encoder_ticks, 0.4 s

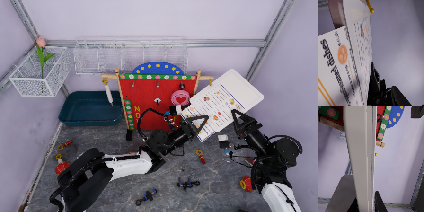R joints -14 52 29 37 -40 -106, 321 -279 347, 88 43 20, -34 29 89, 14. L joints -55 112 68 64 9 -79, 306 -170 327, 41 -85 34, -36 19 91, 54. Camera -57 18 817, 66 -4 -75, -3 -100 2
1893,2638,2382,2465,1597,844,14,1426,3322,2821,2780,2156,1145,54

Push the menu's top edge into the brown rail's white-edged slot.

1884,2666,2361,2573,1586,972,0,1426,3322,2821,2780,2156,1145,54
